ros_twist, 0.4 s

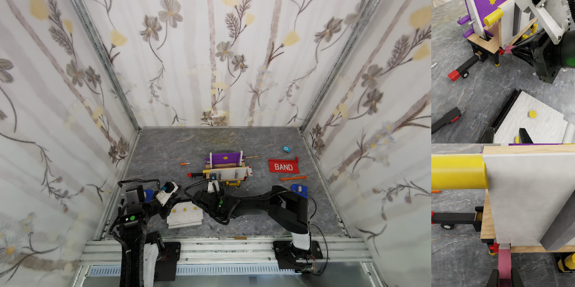R 274 66 77, 86 7 -51, 8 -100 -1, 11. L 180 220 153, 56 -64 -52, -76 -65 -1, 22. Camera -127 63 893, 64 -2 -77, -1 -100 1

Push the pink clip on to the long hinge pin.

right_twist: {linear: {x: 0.014, y: 0.001, z: -0.009}, angular: {x: 0.00, y: 0.00, z: 0.00}}
right_gripper: {position: 0.000}
left_twist: {linear: {x: 0.000, y: 0.000, z: 0.000}, angular: {x: 0.00, y: 0.00, z: 0.00}}
left_gripper: {position: 0.021}
